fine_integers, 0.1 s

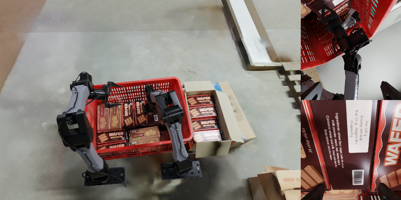R 389 -89 213, 3 1 -100, 3 -100 0, 82. L 387 101 485, 14 -87 -48, 88 -12 47, 91. Camera -86 -44 1294, 47 -2 -88, -7 -100 -1
38926,-8862,21323,-31359,-399,-420,8169,38672,10074,48474,17674,11613,-5179,9135

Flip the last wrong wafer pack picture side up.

39639,-8568,20732,-31279,-550,-601,8085,38556,9983,49455,16540,11816,-6221,9186
